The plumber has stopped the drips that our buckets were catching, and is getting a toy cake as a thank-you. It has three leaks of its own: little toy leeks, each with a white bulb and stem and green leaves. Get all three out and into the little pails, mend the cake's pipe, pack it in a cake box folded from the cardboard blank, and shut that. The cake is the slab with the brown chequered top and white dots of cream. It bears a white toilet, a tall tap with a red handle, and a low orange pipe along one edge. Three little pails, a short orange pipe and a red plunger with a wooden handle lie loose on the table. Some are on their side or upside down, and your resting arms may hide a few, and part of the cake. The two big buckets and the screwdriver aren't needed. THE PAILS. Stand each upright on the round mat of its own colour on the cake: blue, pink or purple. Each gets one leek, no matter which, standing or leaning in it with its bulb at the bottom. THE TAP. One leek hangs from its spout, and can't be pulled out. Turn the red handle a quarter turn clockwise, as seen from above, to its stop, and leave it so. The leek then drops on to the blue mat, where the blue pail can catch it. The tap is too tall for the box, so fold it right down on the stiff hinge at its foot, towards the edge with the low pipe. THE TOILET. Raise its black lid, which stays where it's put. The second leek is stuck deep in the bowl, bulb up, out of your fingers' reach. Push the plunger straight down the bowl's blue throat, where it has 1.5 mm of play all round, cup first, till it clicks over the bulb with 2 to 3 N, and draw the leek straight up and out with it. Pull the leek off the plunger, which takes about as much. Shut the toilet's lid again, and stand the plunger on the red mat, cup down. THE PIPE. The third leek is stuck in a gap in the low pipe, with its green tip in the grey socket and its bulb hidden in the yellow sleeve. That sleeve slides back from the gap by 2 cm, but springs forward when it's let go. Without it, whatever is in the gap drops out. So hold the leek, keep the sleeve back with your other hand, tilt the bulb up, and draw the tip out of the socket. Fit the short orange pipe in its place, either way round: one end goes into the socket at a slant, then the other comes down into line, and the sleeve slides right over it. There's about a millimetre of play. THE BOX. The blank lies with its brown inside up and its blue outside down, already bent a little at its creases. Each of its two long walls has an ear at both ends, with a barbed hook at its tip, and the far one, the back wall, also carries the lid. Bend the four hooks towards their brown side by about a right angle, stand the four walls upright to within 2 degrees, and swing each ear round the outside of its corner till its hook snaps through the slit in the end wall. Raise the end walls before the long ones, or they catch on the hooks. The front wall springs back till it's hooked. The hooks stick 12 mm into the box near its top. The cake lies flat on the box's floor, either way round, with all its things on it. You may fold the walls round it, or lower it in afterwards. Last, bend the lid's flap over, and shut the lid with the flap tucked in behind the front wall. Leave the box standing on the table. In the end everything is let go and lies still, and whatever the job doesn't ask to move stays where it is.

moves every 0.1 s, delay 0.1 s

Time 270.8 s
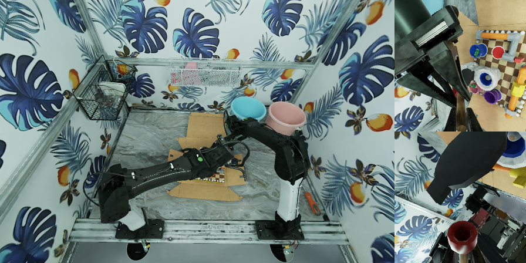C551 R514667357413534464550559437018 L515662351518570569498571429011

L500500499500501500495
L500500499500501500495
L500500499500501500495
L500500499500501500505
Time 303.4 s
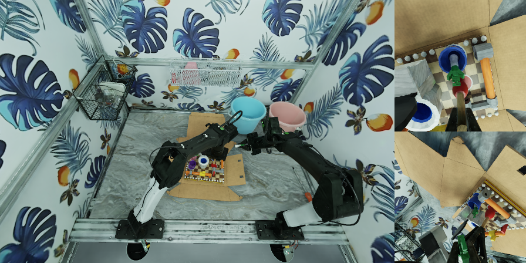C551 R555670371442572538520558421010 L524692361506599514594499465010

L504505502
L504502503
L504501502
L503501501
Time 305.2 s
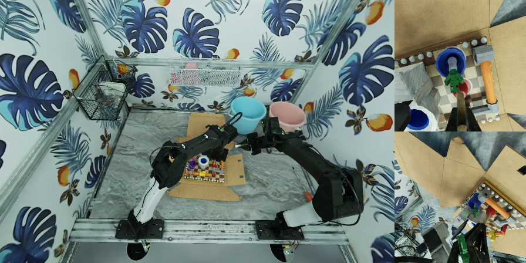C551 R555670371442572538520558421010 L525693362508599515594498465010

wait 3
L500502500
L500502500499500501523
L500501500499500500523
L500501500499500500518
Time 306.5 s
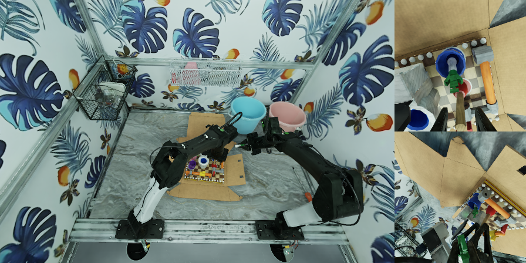C551 R555670371442572538520558421010 L526690363508598516594498465031

L493451502501497500500
L484449502501495502508
L477450501501493503508
L466455507503488503505
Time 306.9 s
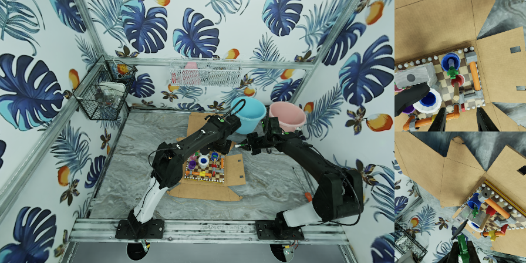C551 R555670371442572538520558421010 L526672364512597520594495467038

L457463513505484503500
L459484512505485503500
L468490509506488501500
L479494506506492499500
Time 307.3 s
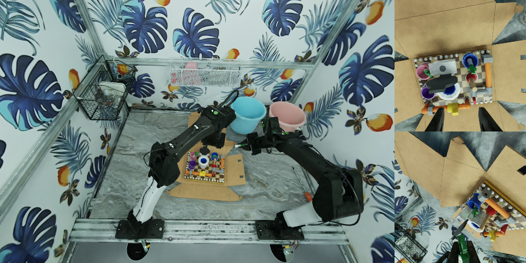C551 R555670371442572538520558421010 L517668367505597522598500478039

L490494508507494496500
L494495510507495496500
L493494510507496496500
L494491510507496496500
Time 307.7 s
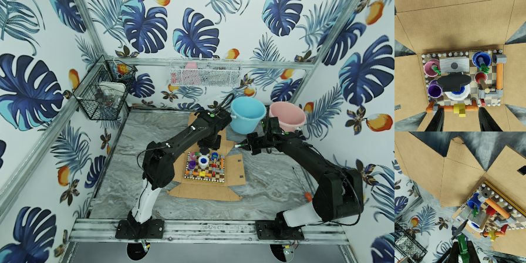C551 R555670371442572538520558421010 L513672367503597524599501483039

L493490509507496496500
L493489510507496496500
L494488508506497496500
L496487507506497496500
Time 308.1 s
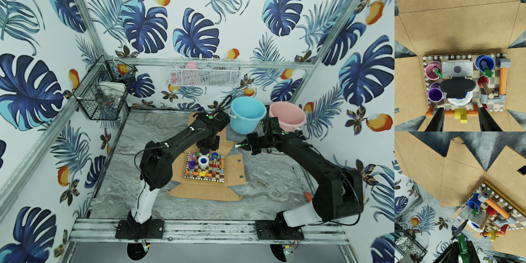C551 R555670371442572538520558421010 L512673368503597526599501485039

L497486506505498497500
L496485505505498497500
L496485504504499497500
L496485504504499497500
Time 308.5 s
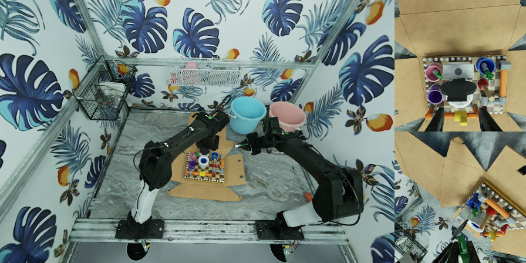C551 R555670371442572538520558421010 L512674369503596527599500486039

L496485504504499497500
L496486504504499497500
L496485503504499497500
L495486503504499498500
L495485503504499498500
L495486503504499498500
L496486503504499498500
L496486503504499498500
L496486503504499498500
L496486503504499498500
L496486503504499498500
L496487503503499498500
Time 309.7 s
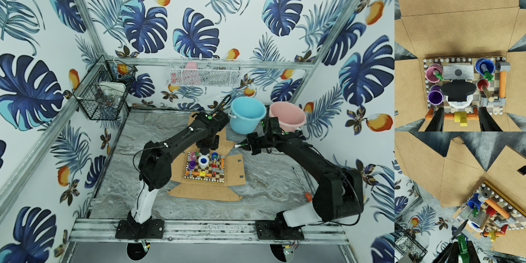C551 R555670371442572538520558421010 L511673369504596529599500486039

L497491502
L498497502
hold
hold
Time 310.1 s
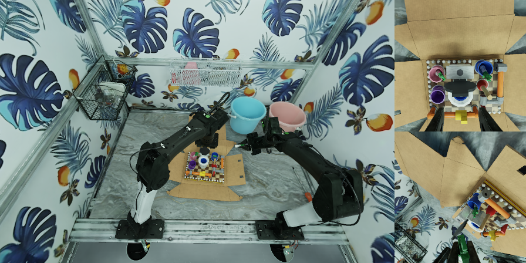C551 R555670371442572538520558421010 L511670369505595531599499487039

hold
L500506503497499501495
L500511505494499501495
L501514506492499501500
L502520504491500502500
L503522499491501503500
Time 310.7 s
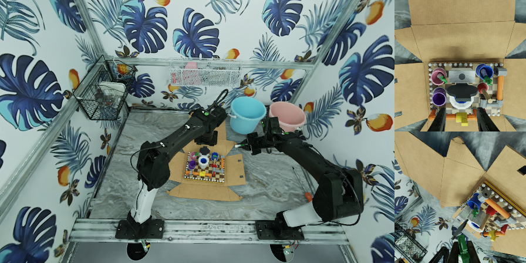C551 R555670371442572538520558421010 L510669372505595531599498490035

L504521496492502502500
L505518496493502501500
L505518498494502501500
L504521499495502501500
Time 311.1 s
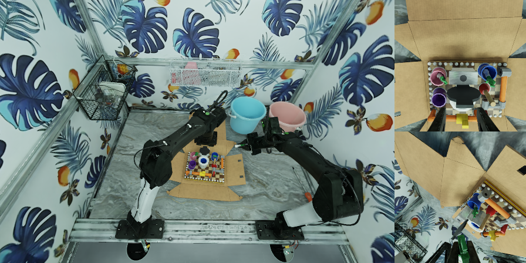C551 R555670371442572538520558421010 L510672372504596527599499490035

L504520499495502501500
L504518498495502501500
L504517498495502501500
L505516498495502501500
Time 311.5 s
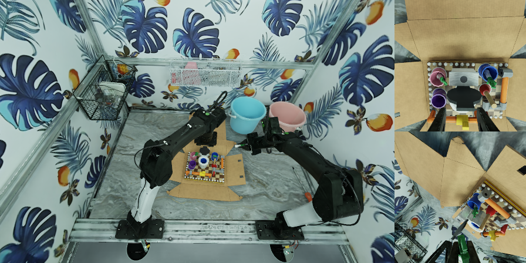C551 R555670371442572538520558421010 L509673372504596527600499490035

L504516498495502501500
L504516498495502501500
L504516498495502501500
L505516498495502501500
L505516497495502501500
L504513498496502501500
L503508498497502500500
L503507498
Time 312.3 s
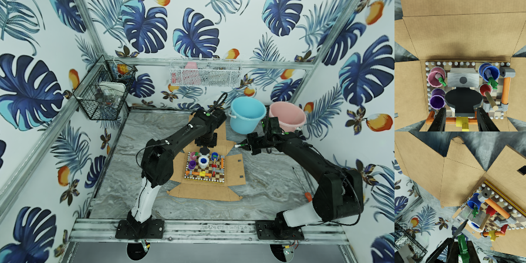C551 R555670371442572538520558421010 L510675372503597525599499490035

L503507498
L503507498
L503507499
L502507499
L502506499
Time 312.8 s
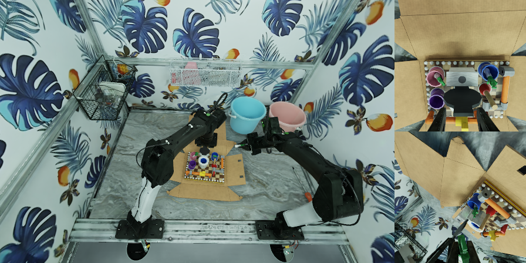C551 R555670371442572538520558421010 L510676372504597523599499489035

L501504499
L501504500
L501504500
L501504500
L501504500
L501504500
L501504500
L501502500
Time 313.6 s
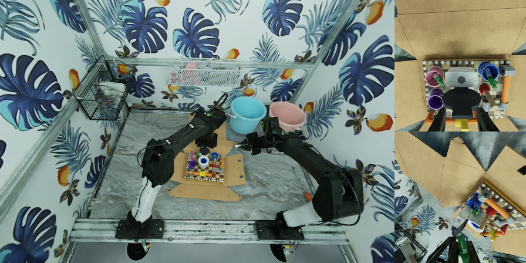C551 R555670371442572538520558421010 L510677372504597523599499489035

hold
hold
hold
L500500500500500500495
L500500500500500500495
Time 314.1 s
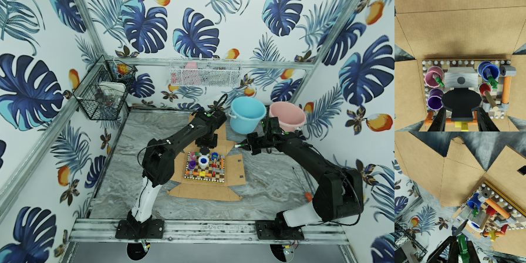C551 R555670371442572538520558421010 L511677372504597522599499489034

L500500500500500500495
L500499500500500500495
L500500500500500500495
L500499500500500500495
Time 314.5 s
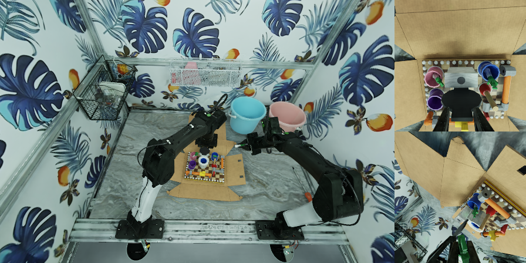C551 R555670371442572538520558421010 L511677372504597522599499489026

L500500500500500500495
L500500500501500500495
L500500500501500500495
L500499500500500500495
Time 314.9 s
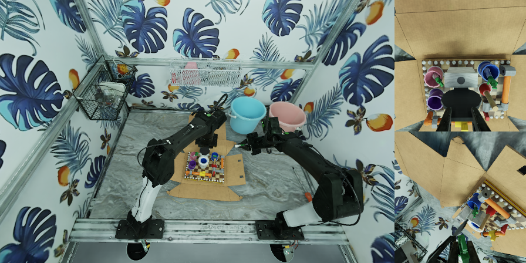C551 R555670371442572538520558421010 L511677372504597522599499489023

L500500500500500500495
L499500496508500499509
L499500491515500498500
L498501488521500498500
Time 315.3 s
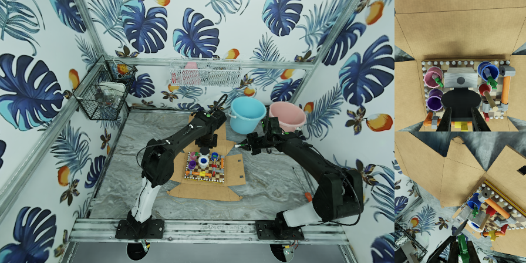C551 R555670371442572538520558421010 L511678371506596527599497488023

L497499489524499499500
L497500489524498498500
L497501489524498498500
L497502489525498498500
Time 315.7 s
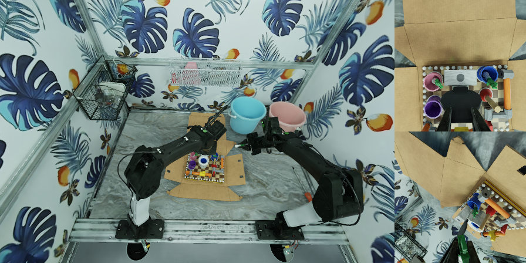C551 R555670371442572538520558421010 L510678367508587549599498487023

L497502489525498497500
L497504490525498497500
L497504490524498497500
L497508488521498497500
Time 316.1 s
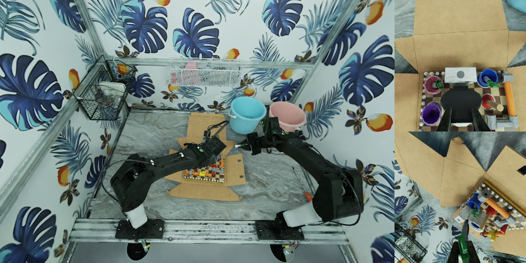C551 R555670371442572538520558421010 L510679364510573567599499487023

L495511485518498498500
L495516484511499498500
L496517485506499499500
L497514490502498498500
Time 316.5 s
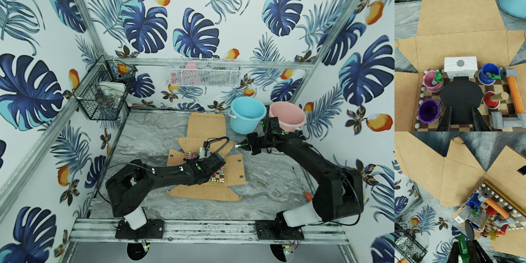C551 R555670371442572538520558421010 L509686357510563577599502485023

L498511492500498498500
L497514493
L496513493
L496514494497499501500
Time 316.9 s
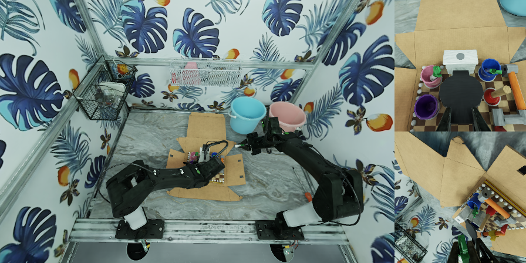C551 R555670371442572538520558421010 L509688356511562578599500487023

L497513495497499501500
L497514495496499501500
L498516494496500501500
L498517494495500501500
